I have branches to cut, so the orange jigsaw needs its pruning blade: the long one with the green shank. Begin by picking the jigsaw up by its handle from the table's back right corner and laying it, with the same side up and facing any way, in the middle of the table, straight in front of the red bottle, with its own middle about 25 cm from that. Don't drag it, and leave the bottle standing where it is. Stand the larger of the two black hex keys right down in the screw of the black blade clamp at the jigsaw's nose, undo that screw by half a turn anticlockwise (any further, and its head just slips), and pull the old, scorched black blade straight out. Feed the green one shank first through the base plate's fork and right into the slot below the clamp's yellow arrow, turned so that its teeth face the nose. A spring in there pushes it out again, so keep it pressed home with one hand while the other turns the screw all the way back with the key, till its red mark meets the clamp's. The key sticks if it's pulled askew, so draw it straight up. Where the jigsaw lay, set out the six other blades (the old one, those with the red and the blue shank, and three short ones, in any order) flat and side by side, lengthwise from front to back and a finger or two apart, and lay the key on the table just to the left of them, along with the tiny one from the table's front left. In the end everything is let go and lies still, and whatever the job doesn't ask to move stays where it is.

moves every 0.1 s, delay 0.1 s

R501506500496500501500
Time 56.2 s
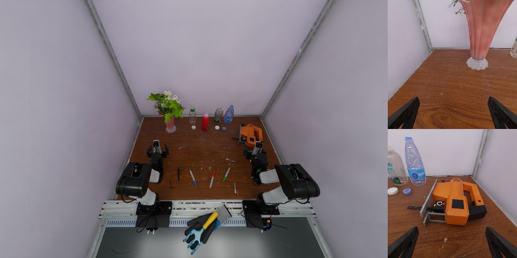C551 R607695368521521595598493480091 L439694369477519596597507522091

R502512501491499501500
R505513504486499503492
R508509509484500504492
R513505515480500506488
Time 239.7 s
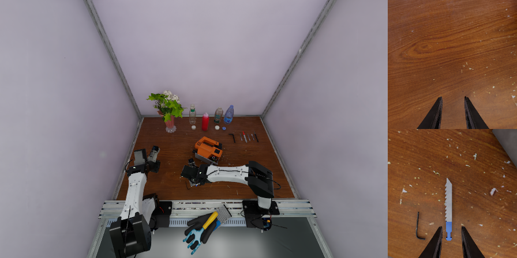C551 R505713319487594532592499539026 L443698337514582556597501475029

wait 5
R499504500500500500500
R496509500500500501500
R494516500
R492522500
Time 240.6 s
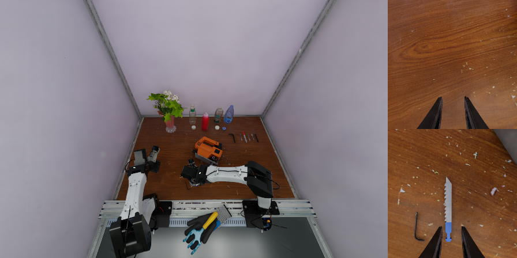C551 R505714319488594532592499540026 L443698337514582556597501475029

R494522500
R498522500
R502517500
R503514499500500500500
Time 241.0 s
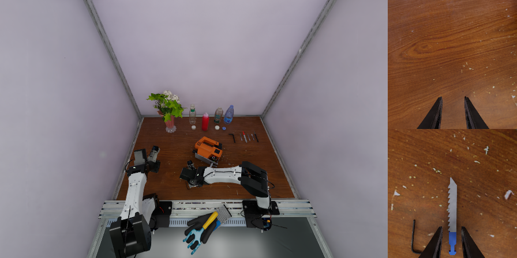C551 R503720319487594532592499540026 L443698337514582556597501475029

R502509500
R501506500
R502505500
R502504500
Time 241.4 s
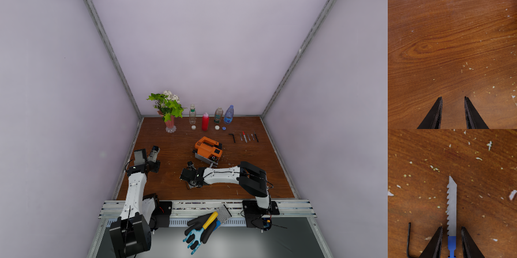C551 R503722319488594532592499540026 L443698337514582556597501475029

R502504500500500500495
R502504500500500500495
R502504500500500500492
R502503500500500500492
R502502500500500500492
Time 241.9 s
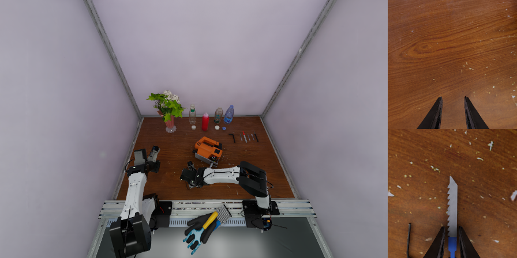C551 R503722319487594532592499540018 L443698337514582556597501475029

R504503499499500499494
R505503499499500499495
R505502499499500498495
R505502499499500498495
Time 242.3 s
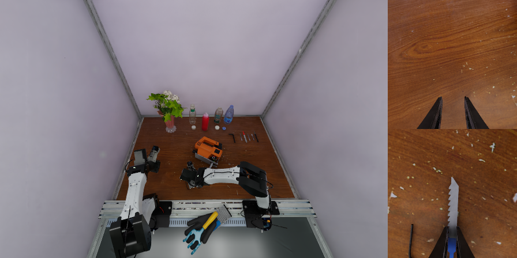C551 R502722319486594532592500540012 L443698337514582556597501475029

R505502499499500498495
R507493498499500497506
R509484497499500496500
R505475498499500498500
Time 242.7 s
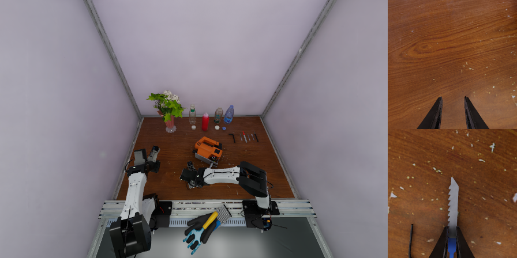C551 R502722319486594532592500540012 L443698337514582556597501475029

R501465500
R495466501
R489467503501500506500
R488472503502500507500
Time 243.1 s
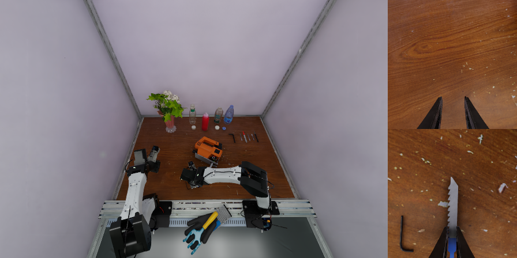C551 R506720318493595530592494540012 L443698337514582556597501475029

R488475503502500507500
R487477503502500507500
R487477504502500507500
R487479504502500507500
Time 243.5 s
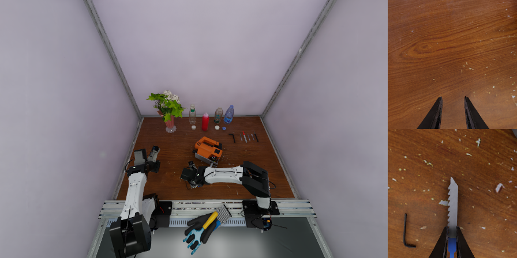C551 R506718318492595531592495540012 L443698337514582556597501475029

R490485503501500505500
R495494501
hold
R500502499
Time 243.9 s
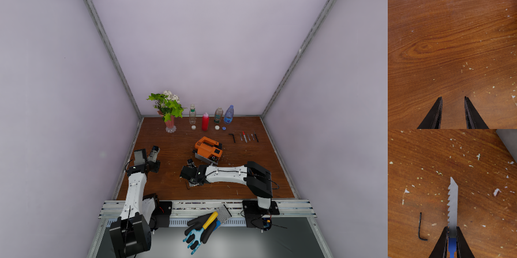C551 R503713319487594532592499540012 L443698337514582556597501475029

R500502499
R500502499
R500502499
R500502500
R500502500
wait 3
R507498504500500499490
R513493507499500498490
